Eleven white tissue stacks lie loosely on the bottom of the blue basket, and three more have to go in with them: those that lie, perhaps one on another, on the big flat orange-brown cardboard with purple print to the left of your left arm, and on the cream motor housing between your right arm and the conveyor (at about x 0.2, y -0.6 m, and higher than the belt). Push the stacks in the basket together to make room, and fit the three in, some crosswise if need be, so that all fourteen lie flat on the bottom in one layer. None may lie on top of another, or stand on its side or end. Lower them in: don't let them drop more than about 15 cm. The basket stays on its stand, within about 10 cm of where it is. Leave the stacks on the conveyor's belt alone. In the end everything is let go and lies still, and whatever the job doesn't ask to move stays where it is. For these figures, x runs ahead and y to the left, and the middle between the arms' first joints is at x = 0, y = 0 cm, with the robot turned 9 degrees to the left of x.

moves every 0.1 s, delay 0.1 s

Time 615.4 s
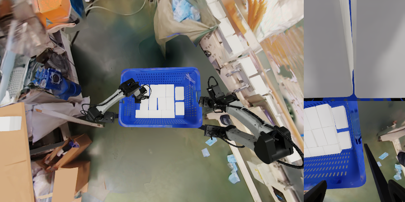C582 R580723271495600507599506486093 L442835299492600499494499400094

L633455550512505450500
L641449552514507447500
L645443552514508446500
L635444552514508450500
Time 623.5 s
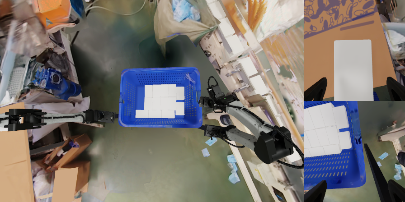C582 R580723271495600507599506486093 L263657238449586498497501600094

L500505501
L500505501
L500505501
L500505501
L500505500
L500504500
L501504500
L500504500
L500504500
L498516496501500495500
L496528492501500492500
L497527493501501492500
L500522494501501493500
L502510495501501496500
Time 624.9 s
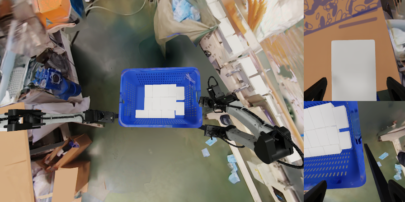C582 R580723271495600507599506486093 L261663237453588498497501600094

L502502497
L501502498
L502505497
L501506497
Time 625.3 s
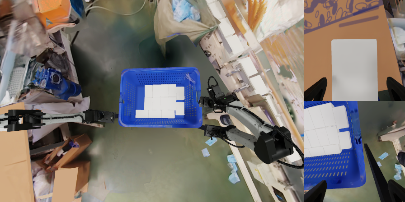C582 R580723271495600507599506486093 L261663236453588498497500600094

L501505498
L500503500
hold
hold
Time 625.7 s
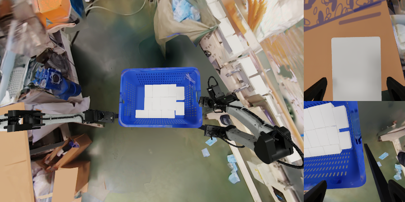C582 R580723271495600507599506486093 L262664236455589499498500600094

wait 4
L498507500500500499500
L497514500500500497500
L496521500500500495500
L495526500500500494500
